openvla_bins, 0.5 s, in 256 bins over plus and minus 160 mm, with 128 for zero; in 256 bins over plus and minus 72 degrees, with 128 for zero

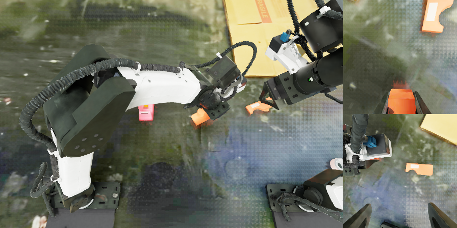R 265 -53 471, -12 16 98, 91 -37 17, 78. L 155 -24 632, 43 18 88, 49 78 -39, 32. Camera 595, 0 -45 -89

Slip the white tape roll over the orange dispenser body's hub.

128 128 128 128 128 128 212 128 129 130 128 128 128 188
